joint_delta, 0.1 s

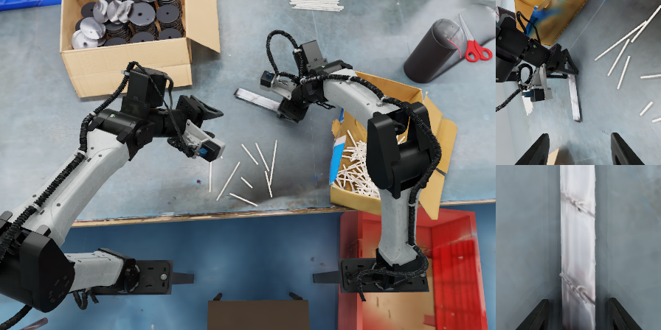R joints 20 129 98 -40 -17 -42, 452 -89 18, 17 38 -91, 91 -42 0, 53. L joints -20 85 64 -30 35 103, 323 91 179, 29 -71 -64, -58 40 -71, 54. Camera -11 13 849, 33 0 -94, -1 -100 -1

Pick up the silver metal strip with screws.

R500500500500500500495 L500500500500500500499
